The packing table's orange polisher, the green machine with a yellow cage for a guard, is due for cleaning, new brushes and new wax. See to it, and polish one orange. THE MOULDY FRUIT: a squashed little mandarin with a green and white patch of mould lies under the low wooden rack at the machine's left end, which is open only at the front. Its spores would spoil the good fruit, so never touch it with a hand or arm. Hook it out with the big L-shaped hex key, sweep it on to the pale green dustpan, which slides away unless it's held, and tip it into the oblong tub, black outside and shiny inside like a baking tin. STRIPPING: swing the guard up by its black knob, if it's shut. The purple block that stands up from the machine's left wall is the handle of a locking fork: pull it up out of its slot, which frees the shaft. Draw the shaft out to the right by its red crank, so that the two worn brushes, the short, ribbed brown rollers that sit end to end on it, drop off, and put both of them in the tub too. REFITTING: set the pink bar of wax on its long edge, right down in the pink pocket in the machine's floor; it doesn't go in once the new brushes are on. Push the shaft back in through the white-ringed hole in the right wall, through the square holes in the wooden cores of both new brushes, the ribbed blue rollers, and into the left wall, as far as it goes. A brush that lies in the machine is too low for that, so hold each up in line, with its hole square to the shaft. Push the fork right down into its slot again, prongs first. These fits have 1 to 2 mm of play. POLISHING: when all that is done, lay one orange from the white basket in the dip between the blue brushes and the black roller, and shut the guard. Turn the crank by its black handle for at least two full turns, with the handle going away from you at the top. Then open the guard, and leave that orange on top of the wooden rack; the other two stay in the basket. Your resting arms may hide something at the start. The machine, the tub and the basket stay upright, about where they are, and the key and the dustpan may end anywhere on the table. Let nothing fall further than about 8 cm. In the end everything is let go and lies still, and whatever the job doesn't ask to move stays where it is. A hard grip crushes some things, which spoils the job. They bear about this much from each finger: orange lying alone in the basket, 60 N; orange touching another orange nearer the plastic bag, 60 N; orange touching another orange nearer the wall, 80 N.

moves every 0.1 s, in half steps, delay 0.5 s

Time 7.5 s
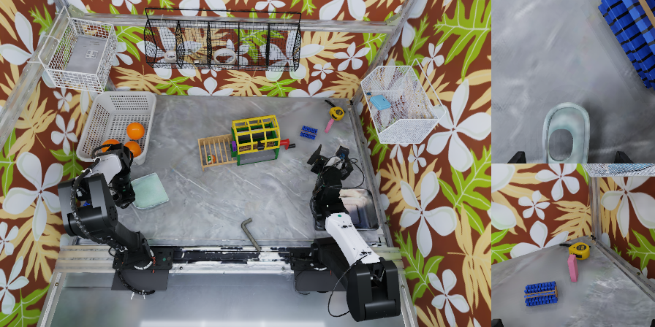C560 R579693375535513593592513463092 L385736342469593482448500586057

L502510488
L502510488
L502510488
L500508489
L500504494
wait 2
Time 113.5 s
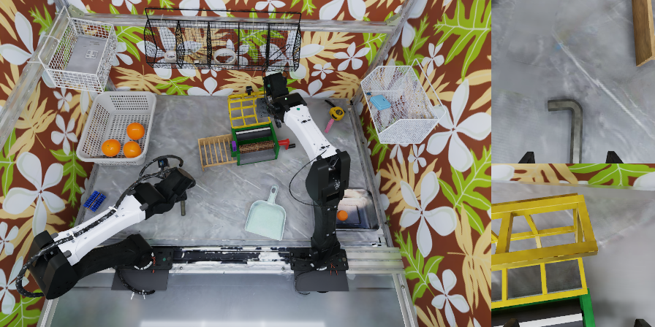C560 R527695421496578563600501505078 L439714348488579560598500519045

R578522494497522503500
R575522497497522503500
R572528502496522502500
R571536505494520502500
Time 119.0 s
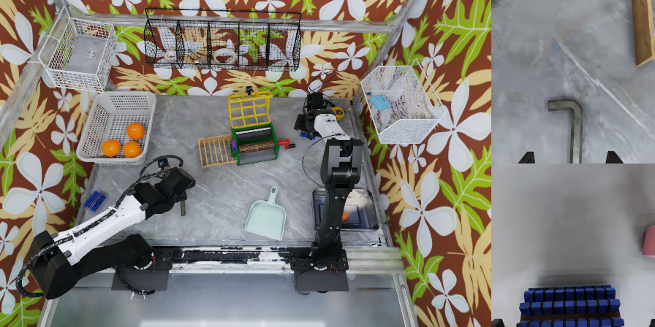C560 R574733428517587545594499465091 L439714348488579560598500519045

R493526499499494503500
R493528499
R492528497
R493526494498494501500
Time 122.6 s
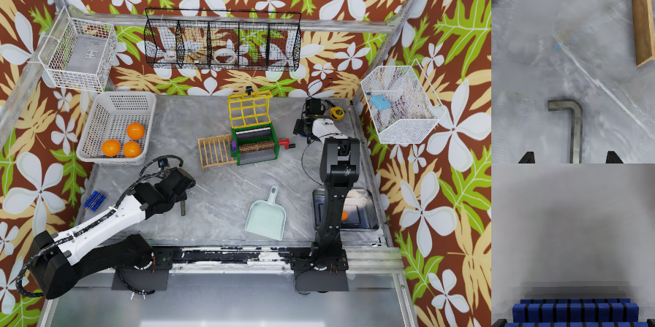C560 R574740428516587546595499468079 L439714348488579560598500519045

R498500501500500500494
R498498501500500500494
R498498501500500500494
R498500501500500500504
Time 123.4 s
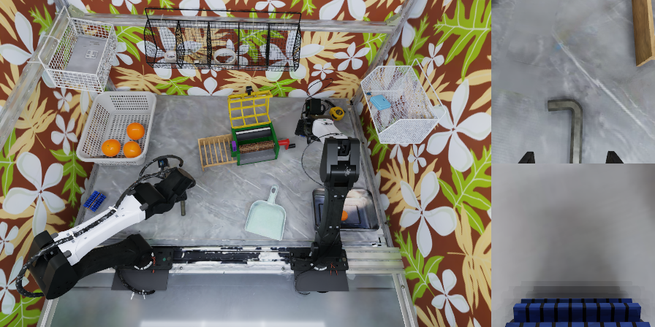C560 R574740428516587546595500468069 L439714348488579560598500519045

R495434489500498500500
R493400479500496500500
R486392456504490500500
R482390440509488501500
R477406423509484501500
R471434419507482501500
R463452420505480502500
R457456423507480501500
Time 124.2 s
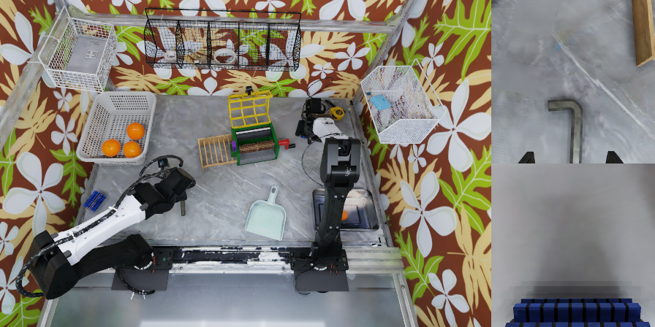C560 R573737424515589542595498469069 L439714348488579560598500519045

R464454454509484501500
R460452460512484502500
R454458456512484502500
R445466434507482501500
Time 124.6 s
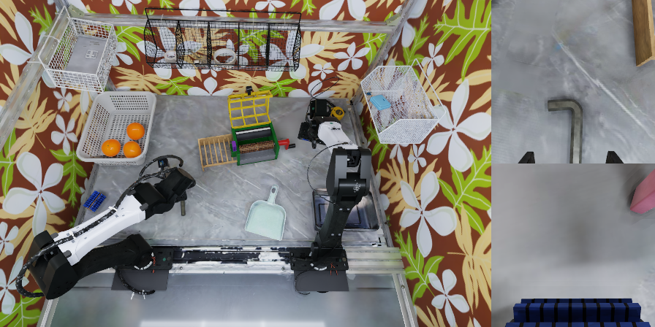C560 R571728410512589543597499476069 L439714348488579560598500519045

R455466454509486501500
R452464462510488502500
R447472457510488502500
R437478442507486501500
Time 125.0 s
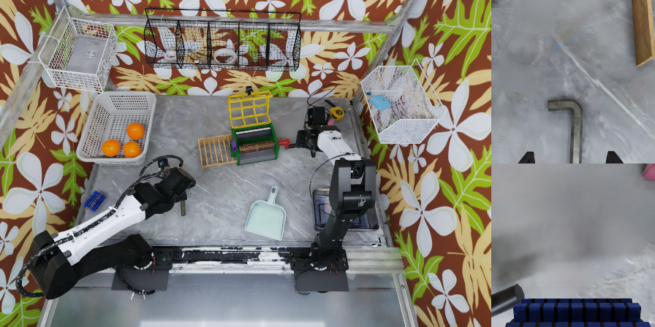C560 R566725401509589545599499483069 L439714348488579560598500519045

R450474458508490503500
R449472465510492502500
R444478465510492502500
R433486452507490501500
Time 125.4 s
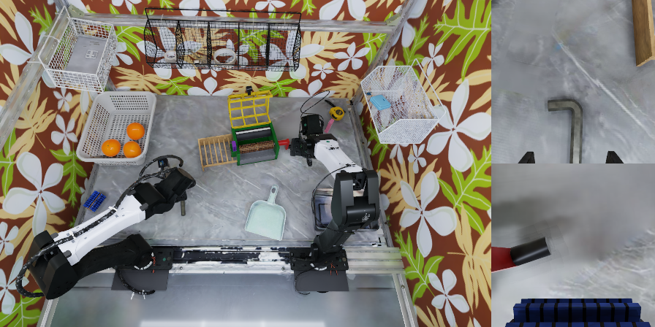C560 R558724392505589545600499491069 L439714348488579560598500519045

R422486459508490503500
R422486469510492502500
R423488476510494502500
R451486486510498502500
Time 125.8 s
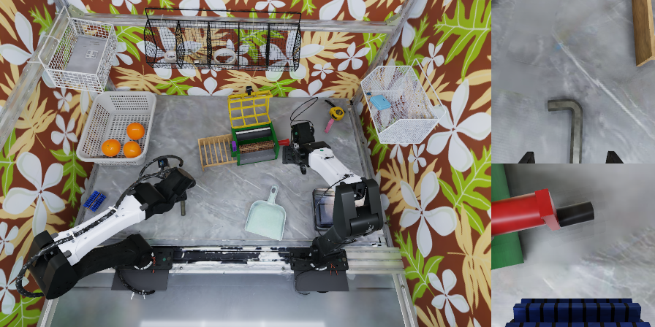C560 R549724384500589546600499501069 L439714348488579560598500519045

R449492493507500501500
R441498494507498501500
R426504494506496500500
R412504496507492501500
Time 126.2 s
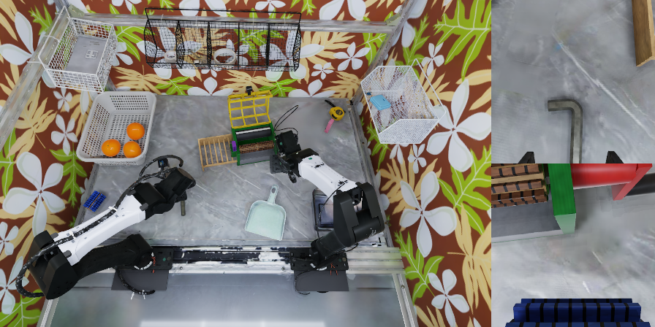C560 R535725377495589545599500512069 L439714348488579560598500519045

R416500502509494505500
R437490511511498506500
R460502514511502506500
R476510516510506504500
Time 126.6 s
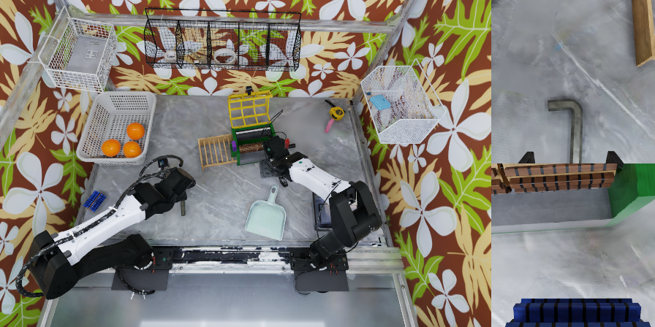C560 R525728373493589544598499518069 L439714348488579560598500519045

R483512516510506504500
R489518511508506503500
R494518507507504501500
R497516508507504501500
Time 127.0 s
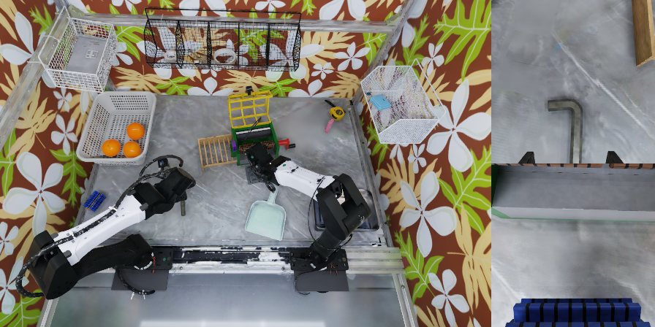C560 R515731371490589544597499524069 L439714348488579560598500519045

R497512508507504501500
R496510506507504501500
R497504508507504501500
R498504505504504500500
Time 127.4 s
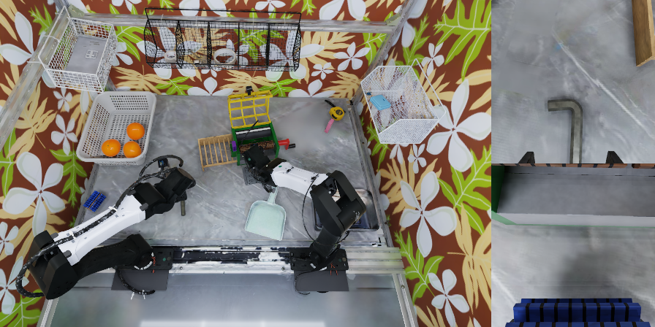C560 R513736372489589545597500523069 L439714348488579560598500519045

R498506505504504500500
R500506504504504500500
R500504504504504500500
R500498504504504500500
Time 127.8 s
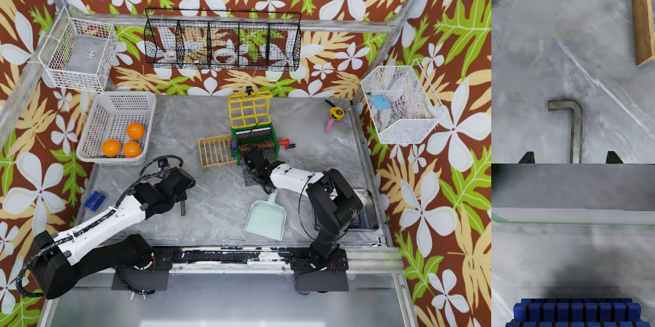C560 R513739372489588545597500523069 L439714348488579560598500519045

R499498503504504500500
R501498502
hold
R501498502504504498514
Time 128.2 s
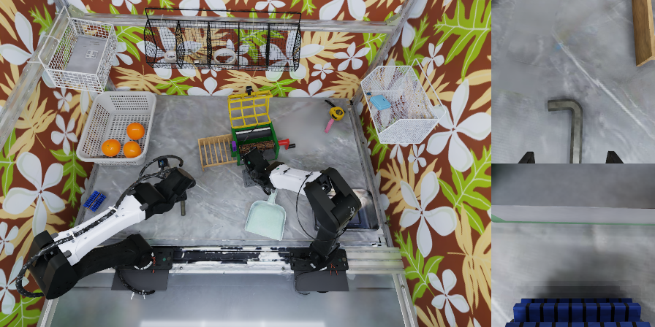C560 R513740373489588546597500523069 L439714348488579560598500519045

R500498500502504499514
R502482499502504499510
R502466499
R505430502504506500500
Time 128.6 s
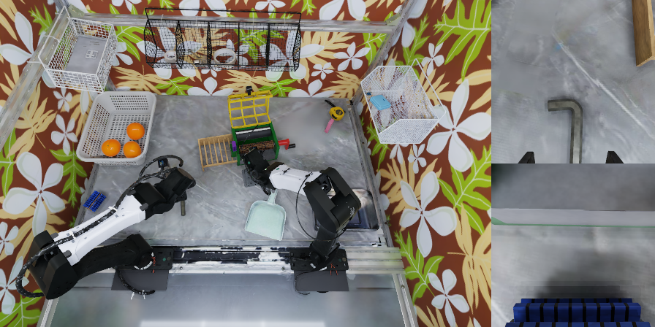C560 R513740373489588546597500523069 L439714348488579560598500519045

R507392506507506501500
R531390522516512502495
R562412529522518500495
R575452523517520495500
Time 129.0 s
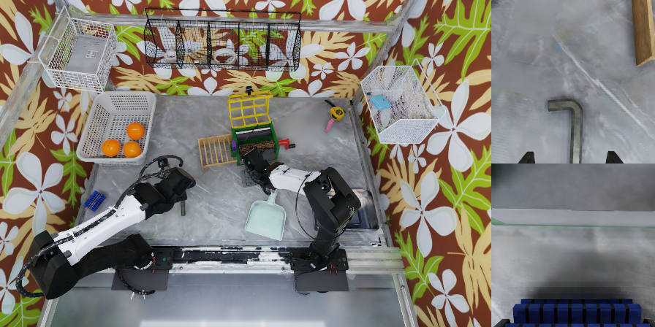C560 R513741373489588546597500523082 L439714348488579560598500519045

R588480524516522491492
R586486529520522492494
R591480536526522494500
R564470534526516496500
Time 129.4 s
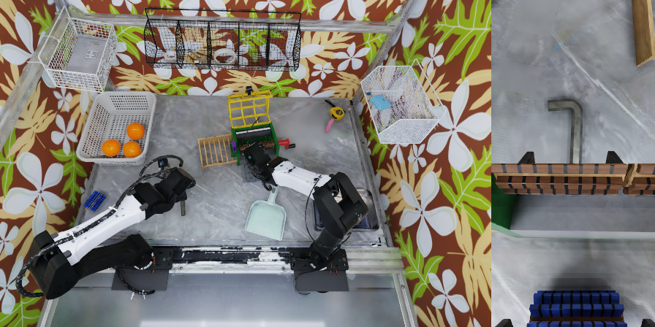C560 R516727376489585552598501518078 L439714348488579560598500519045

R560464540529516497494
R564464545531516496494
R580470547531520496495
R564470539527516497500
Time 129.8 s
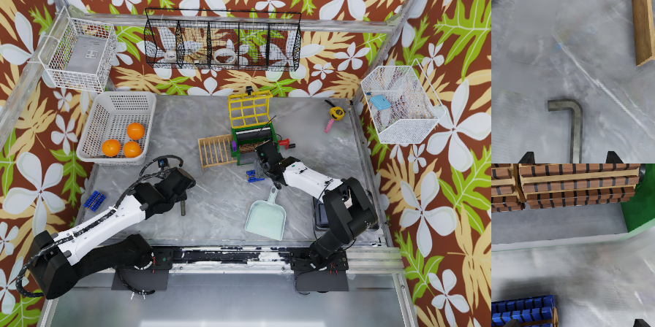C560 R531729378499583556600496507071 L439714348488579560598500519045

R559466543529516497494
R559462549532516498495
R573464556535520496500
R560466546529518497500
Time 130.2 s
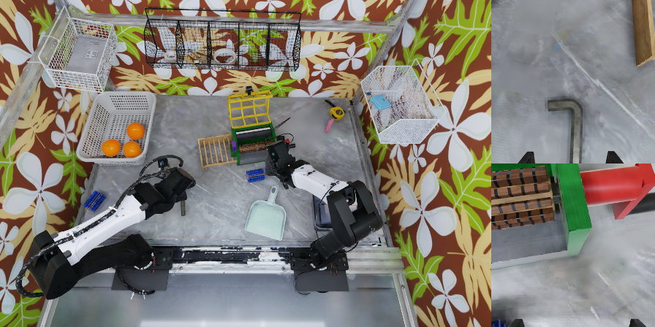C560 R540729383505578562600494499065 L439714348488579560598500519045

R555470549528516495500
R558474556528518495500
R571482561527520493500
R559482547524518494500
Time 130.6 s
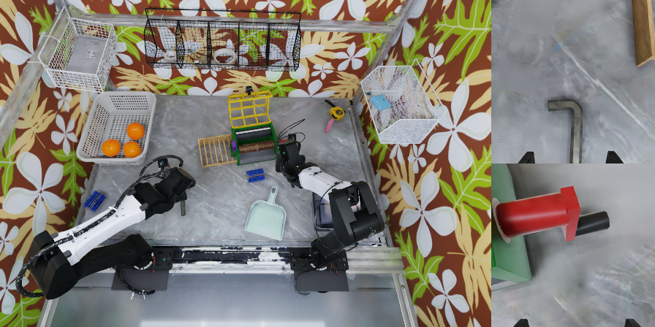C560 R550728388512572568599493490060 L439714348488579560598500519045

R553476549526516494500
R552470558528518495500
R563474569530520494500
R554472558526518496500
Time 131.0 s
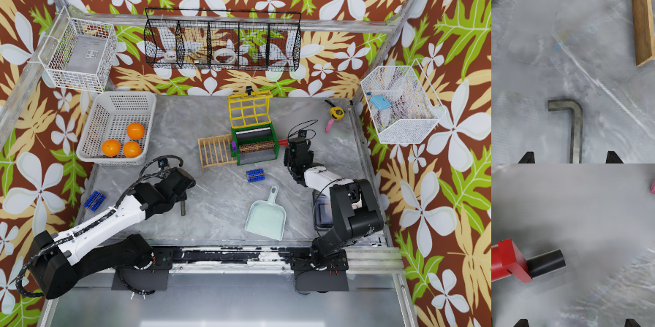C560 R559727395519565574598493481060 L439714348488579560598500519045

R553458565531518496500
R554450573534520494500
R564454582536522494500
R554460562530520494500
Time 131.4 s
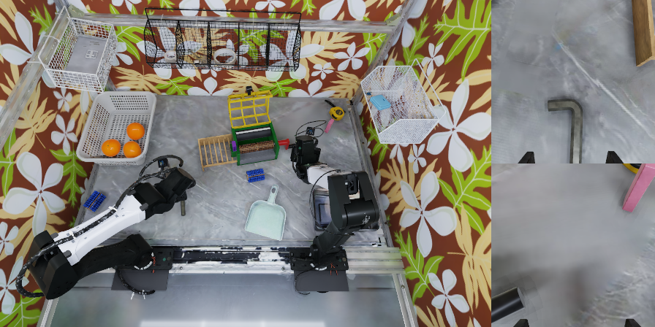C560 R568730401527559576596492472060 L439714348488579560598500519045

R551460555528518495495
R546456554528516495495
R548456558528516495500
R543462547524516496500
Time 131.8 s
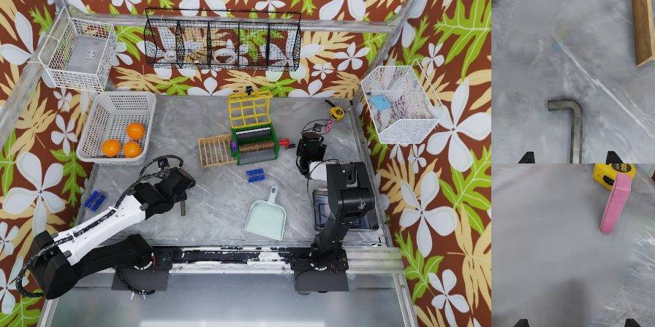C560 R576730410534551579593494464060 L439714348488579560598500519045

R537464537523514497500
R529464533520512496500
R527466530518512497500
R525468529516510498500
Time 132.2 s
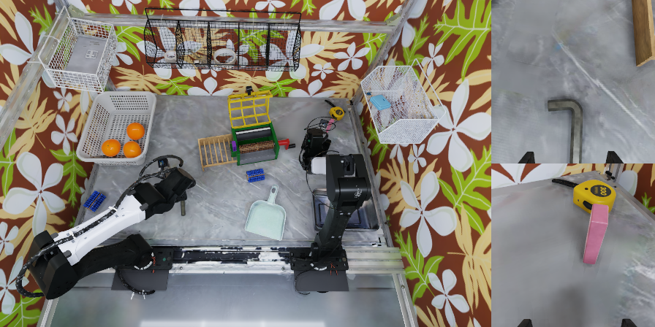C560 R583729417541544580590495457056 L439714348488579560598500519045

R523468525516510498500
R519470520514508498500
R519472520514508496500
R519472520514508496500
